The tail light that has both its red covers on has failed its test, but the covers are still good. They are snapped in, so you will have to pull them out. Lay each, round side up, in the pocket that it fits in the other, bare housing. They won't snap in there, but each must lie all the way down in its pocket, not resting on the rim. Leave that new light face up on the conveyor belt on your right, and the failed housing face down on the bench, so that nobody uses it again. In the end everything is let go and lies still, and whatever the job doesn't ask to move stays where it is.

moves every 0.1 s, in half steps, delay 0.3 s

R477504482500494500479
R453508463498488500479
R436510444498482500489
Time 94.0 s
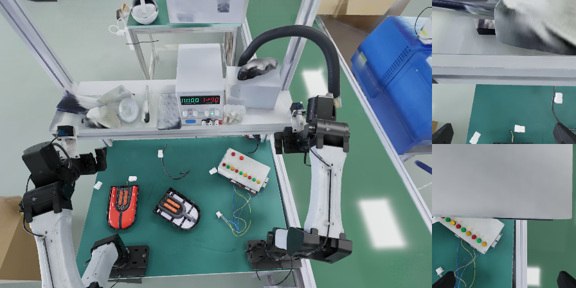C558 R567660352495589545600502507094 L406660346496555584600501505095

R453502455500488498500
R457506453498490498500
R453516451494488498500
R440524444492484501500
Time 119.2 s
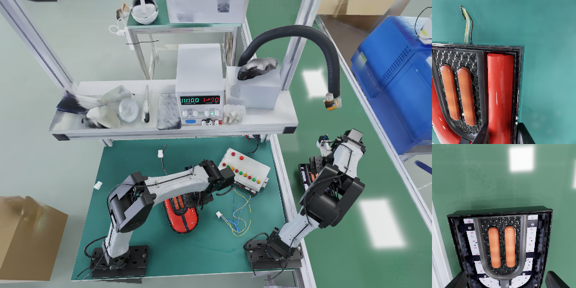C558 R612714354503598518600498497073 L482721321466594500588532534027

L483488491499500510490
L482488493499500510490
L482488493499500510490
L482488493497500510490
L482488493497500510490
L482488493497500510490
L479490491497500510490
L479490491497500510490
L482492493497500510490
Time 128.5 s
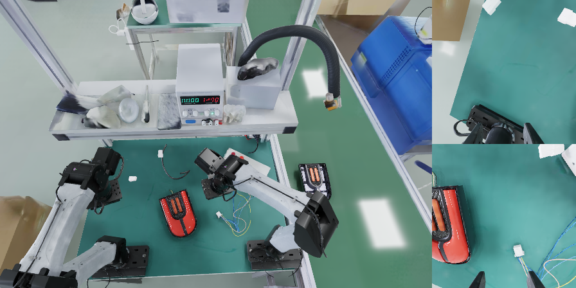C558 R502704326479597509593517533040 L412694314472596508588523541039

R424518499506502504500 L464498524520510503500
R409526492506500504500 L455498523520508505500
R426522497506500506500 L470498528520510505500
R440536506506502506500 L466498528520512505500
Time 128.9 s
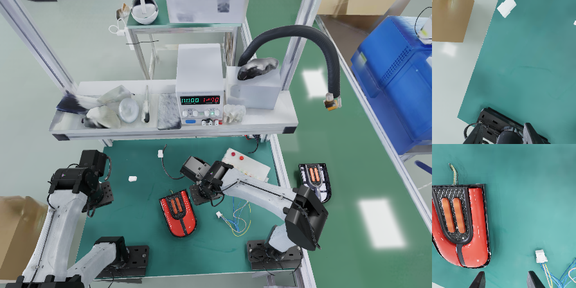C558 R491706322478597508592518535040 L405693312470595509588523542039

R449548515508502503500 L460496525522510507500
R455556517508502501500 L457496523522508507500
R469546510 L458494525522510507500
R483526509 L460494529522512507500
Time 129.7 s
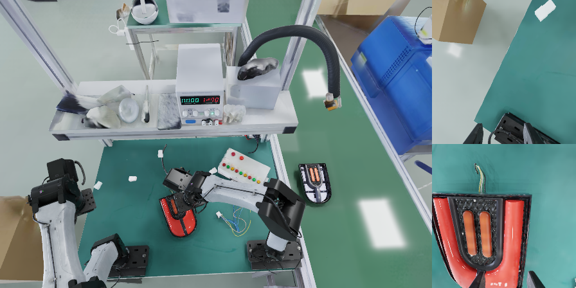C558 R478716320476597509591519538040 L392692306466594510585526545039

R495512508 L472494534523508509500
R494512506 L472492534525508508500
R497512508 L474492536525510508500
R497512508 L472490534523508509500
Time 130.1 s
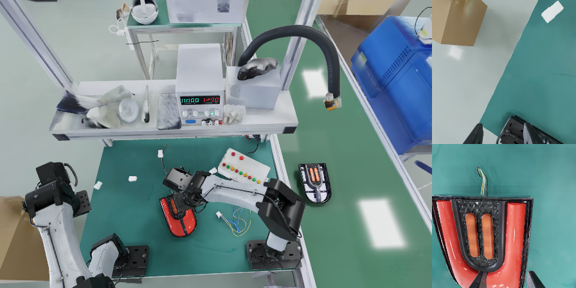C558 R478716320475596509590520538040 L389692305466593511586527544039

R496512506 L472490536523510511500
R496512506 L476492538523510509500
R497512508 L481492539523508509500
R497512508 L485492541521508509500
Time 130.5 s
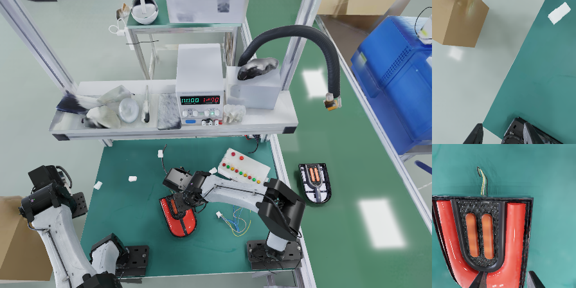C558 R478716320475596509590520538040 L387692304465593512585527544039

R496512506 L485490541521508509500
R496512506 L485492539521508509500
R497512508 L485492539521506509500
R497512508 L485492539523506509500
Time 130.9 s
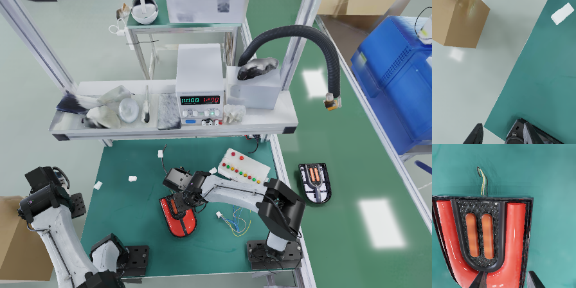C558 R478716320475596509590520538040 L386692304464593512586527544039

R496512506 L485492539523506509500
R495512508 L485492539522506507500
R495512508 L487490539520506507500
R497512508 L485490539521506509500
R496512506 L485490539521506509500
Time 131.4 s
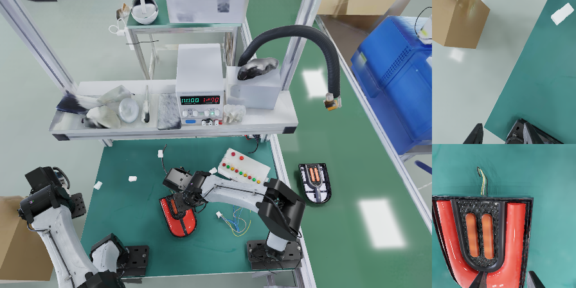C558 R478716320475596509590520538040 L386692304464593512586527544039

R496512506 L485490539521506509500
R500500500500500500500 L500500500500500500500
hold
L498498504
L489490517510500505500
L487492519511500507500
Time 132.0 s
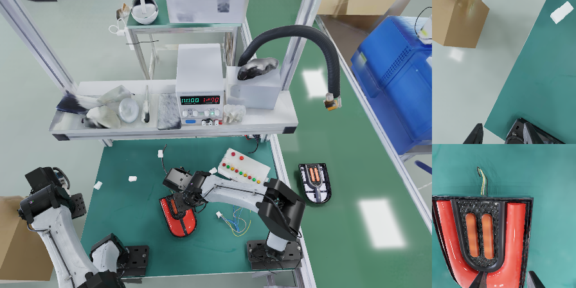C558 R478716320475596509590520538040 L387693303465593511586527543039

L493496511506500504500
L496498506504500502500
L495496512506500504500
L489494521510500505500
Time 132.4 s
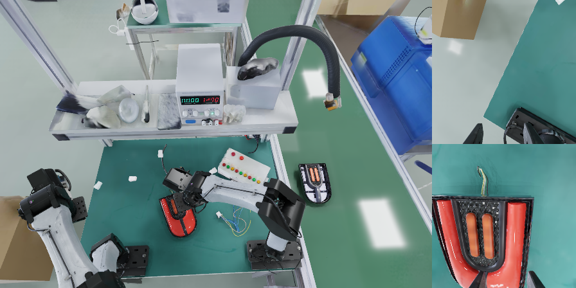C558 R478716320475596509590520538040 L388694300468595506587527542039

L484492527515500507500
L482490529517500509500
L482490531519502509500
L482488531519502511500
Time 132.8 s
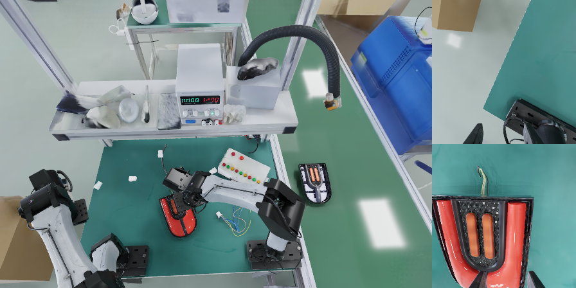C558 R478716320475596509590520538040 L390695297471596501587526541039

L482490531519502511500
L482490533517502509500
L482490531517502509500
L482490531517502509500
L482488531519502511500
L480490531519502511500
L480490531519502511500
L480490533517502509500
L482490533517502509500
L482490533519502511500
L480488531519502511500
L480490531519500511500
L480490533517502509500
L482490533519502509500
L480490533519502511500
L482488533519502511500
L482490533519502511500
L480490531519502509500
L480490533519500509500
L480490533519502509500
L482490533519502511500
L482490533519502511500
L482490533519502509500
L480490533517502509500
L480490533519502509500
R494500498500500500484 L482490533519502511500
R488502499500500500484 L482490533519502511500
R490510499498500496492 L482490533519502511500
R492518501496500494500 L480490533519500509500
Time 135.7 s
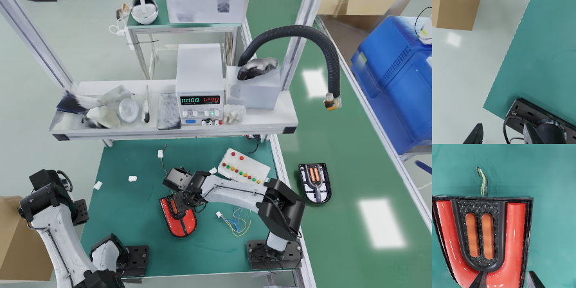C558 R478716320475596509590520538036 L390695297471596500587526541039

R492522501496500494500 L480490533519502509500
R494518500498500494500 L480490533519502509500
R494516500498500496500 L482490533519502511500
R494516500498500496500 L482490533519502511500
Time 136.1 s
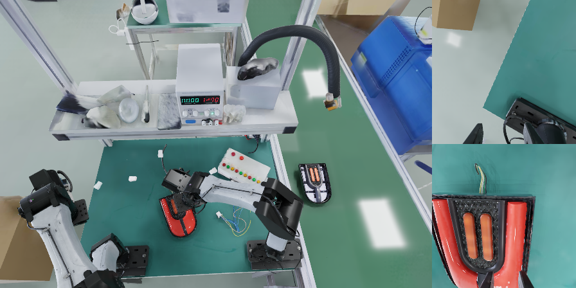C558 R478718320477597508591518538024 L390695297471596500587526541039

R494520500498500494500 L482490533519502511500
R494516502 L480490533519502509500
R492508503 L480490533519502509500
R490500503 L482490533519502509500
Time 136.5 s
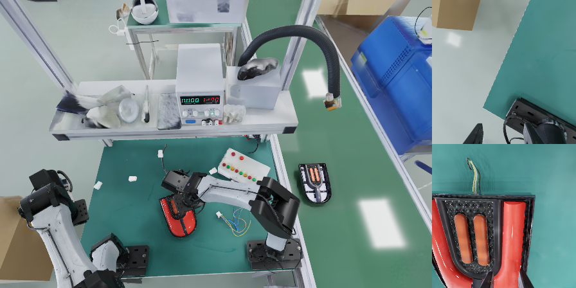C558 R478720320480598507591516538024 L390695297471596500587526541039

R490498503 L482490533519502511500
R490498503 L482490533519502509500
R490498503 L482490533519502509500
R490498503 L482490533519502509500
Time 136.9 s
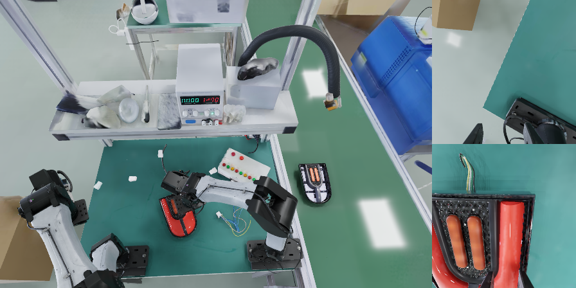C558 R478722320481598506592515537024 L390695297471596500587526541039

R490498503 L482490533519502511500
R490498503 L482490533519502509500
R490498503 L482490533519502509500
R494500502 L482490533519502509500
L482490533519502511500
L482490533519502509500
L482490533519502509500
L482490533519502509500
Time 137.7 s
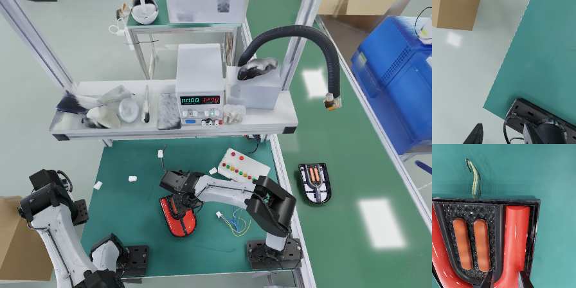C558 R477721320481598507591515538024 L390695297471596500587526541039

L482490533519502511500
R502506498 L482490533519502511500
R502512498498500498500 L482490533519502509500
R502512498 L480490533519502509500
R504516498498500496500 L480490533519502509500
R504518498498500496500 L482490533519502509500
R502514498 L482490533519502509500
R502508498 L482490533519502511500
L482490533519502511500
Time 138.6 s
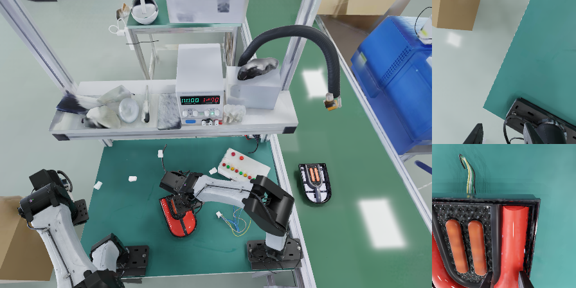C558 R478723320483598506592514537024 L390695297471596500587526541039

L482490533519502509500
L480490533519502509500
L482490533519502509500
L482490533519502511500
L482490533519502509500
L482490533519502509500
L482490533519502509500
L482490533519502509500
L482490533519502509500
L482490533519502509500
L482490533519502511500
L482490533519502511500
L482490533517502509500
L482492531516502507500
L484492529516502507500
L484492531517502509500
L484492531517502509500
L484492531516502507500
L484492529516502507500
L484492531516502507500
L484492531516502507500
L484492531516502507500
L484492531517502509500
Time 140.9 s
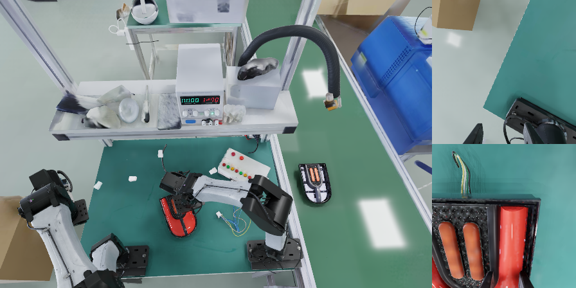C558 R478724320484599506592513537024 L390695297471596500587526541039

R500500500498500500476 L484492531517502509500
R502500500500500500475 L484492531516502507500
R500500500498500502482 L484492531516502507500
R502500500498500502483 L484492531516502507500
R502502502500500502483 L484492531516502507500
R504502502 L484492531516502507500
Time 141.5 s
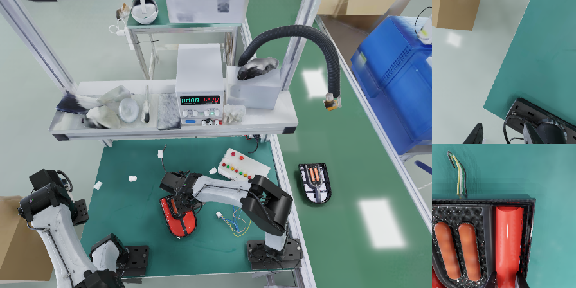C558 R479724320485599506592512537018 L390695297471596500587526541039

R502492502500500502490 L484492531517502509500
R500484502500500504490 L484492531517502509500
R498472504503500508490 L484492531516502507500
R496460504505500512490 L484492531516502507500
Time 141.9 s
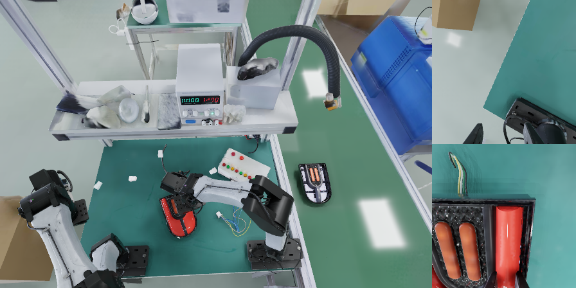C558 R479724320484598507592512537018 L390695297471596500587526541039

R494446506505500516490 L484492531516502507500
R495432508507500518490 L484492531517502509500
R491416511511500521490 L484492531516502507500
R491406513514500523490 L484492531516502507500
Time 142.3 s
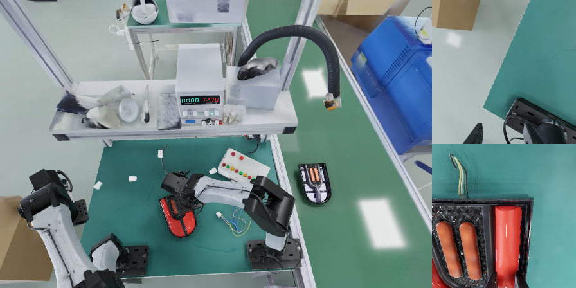C558 R479724320482598507592514537017 L390695297471596500587526541039

R523398520511504517490 L484492531516502507500
R556392526505506510490 L484492531517502509500
R582408531502506502490 L484492531517502509500
R594428534502506496490 L484492531516502507500
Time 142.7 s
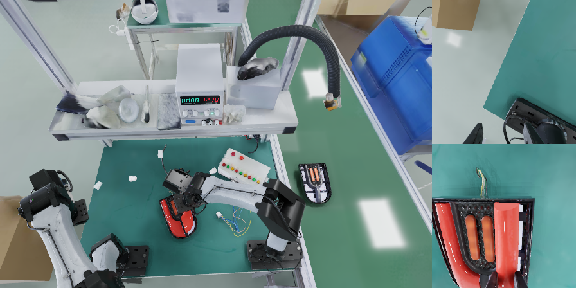C558 R477715320473596509590521538016 L390695297471596500587526541039

R594446528501502492490 L484492529515502507500
R571462515501500492490 L484492531516502507500
R575472513499500492490 L484492531517502509500
R585476514499500492490 L484492531517502509500
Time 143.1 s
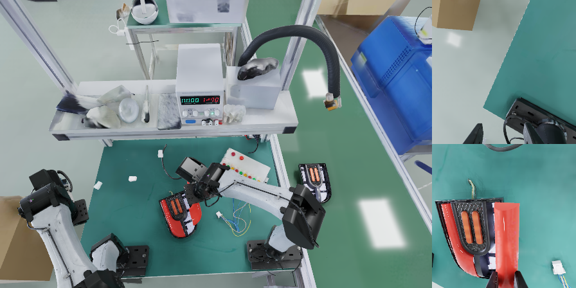C558 R488705324471595511591524533016 L390695297471596500587526541039

R599476517499500490490 L484492531516502507500
R579474515501500492490 L484492529516502507500
R575476509501498492490 L484492531516502507500
R583482509501498492490 L484492531517502509500
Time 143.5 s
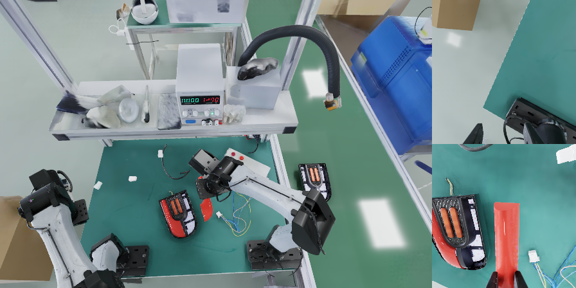C558 R499703327475596510593521530016 L390695297471596500587526541039

R597482512501500490490 L484492531516502507500
R581482509503500492490 L484492531516502507500
R576482505503498492490 L484492531516502507500
R582484505501498492490 L484492531516502507500
